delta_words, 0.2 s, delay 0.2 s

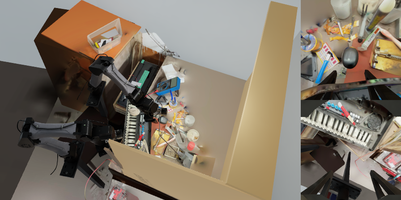R -229 1116 394, 23 97 8, 34 0 -94, 92. L 41 1208 604, 54 84 -4, -20 8 -98, 67. Camera 1355, 0 86 52, 100 0 0

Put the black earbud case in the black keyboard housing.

R right 0 open 1 L right 8 up 7 near 4 tipnear 1 cw 1 tipright 1 open 1
